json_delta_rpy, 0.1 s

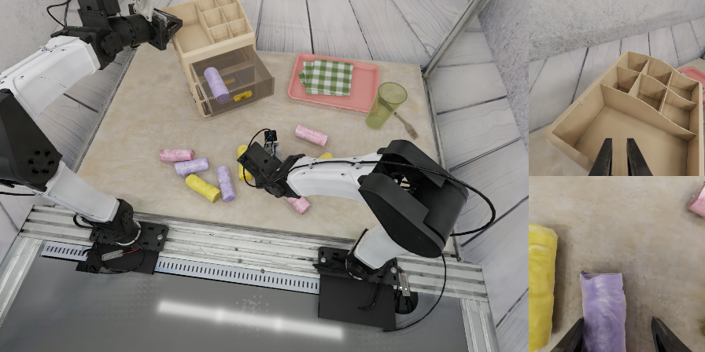R 234 -56 32, 56 9 -82, 23 -97 4, 60. L 484 228 292, 82 -45 -34, -48 -87 -2, 13. Camera -102 -77 708, 42 6 -91, 14 -99 0

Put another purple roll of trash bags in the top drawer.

{"right": {"position": {"x": -0.3, "y": 0.1, "z": -3.6}, "rotation": {"roll": 0.1, "pitch": -0.2, "yaw": 0.0}}, "left": {"rotation": {"roll": 0.3, "pitch": 0.1, "yaw": 0.0}, "grip": 0.13}}
